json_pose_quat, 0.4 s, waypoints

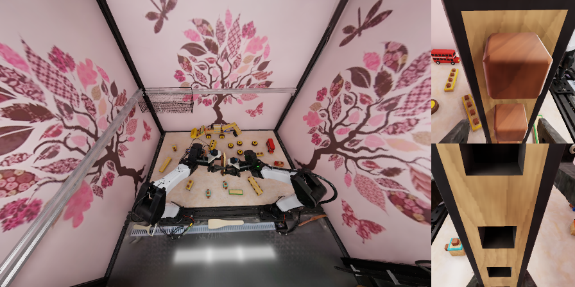R 232 -2 149, 1 95 -32, 100 -1 -1, 31. L 238 18 229, -3 -97 -22, -100 3 0, 59. Camera -140 80 871, 64 -3 -77, -4 -100 0
{"right": {"position": [0.232, -0.002, 0.149], "rotation": [0.414, -0.579, -0.568, -0.413], "gripper": 0.031}, "left": {"position": [0.238, 0.018, 0.229], "rotation": [0.448, 0.544, -0.562, 0.433], "gripper": 0.059}}

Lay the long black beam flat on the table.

{"right": {"position": [0.232, -0.002, 0.150], "rotation": [0.414, -0.578, -0.569, -0.413], "gripper": 0.000}, "left": {"position": [0.239, 0.016, 0.232], "rotation": [0.446, 0.542, -0.562, 0.437], "gripper": 0.058}}
